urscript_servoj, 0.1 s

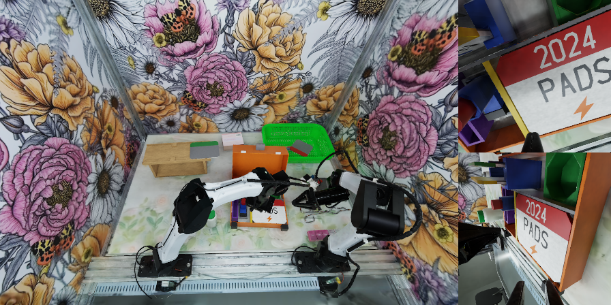R joints -19 91 47 -71 -55 -31, 207 -229 110, 4 85 -53, 1 -53 -85, 19. L joints -64 120 103 -69 -3 -38, 195 -68 102, 9 -3 -100, -44 -90 -1, 0. Camera -155 65 881, 65 -2 -76, -2 -100 0
servoj([-0.3360, 1.5899, 0.8216, -1.2404, -0.9527, -0.5490]) # right
rq_move(203) # right
servoj([-1.1161, 2.0982, 1.7959, -1.2020, -0.0592, -0.6555]) # left
rq_move(255) # left

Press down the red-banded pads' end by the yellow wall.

servoj([-0.3255, 1.5940, 0.7860, -1.1828, -1.0068, -0.5047]) # right
rq_move(201) # right
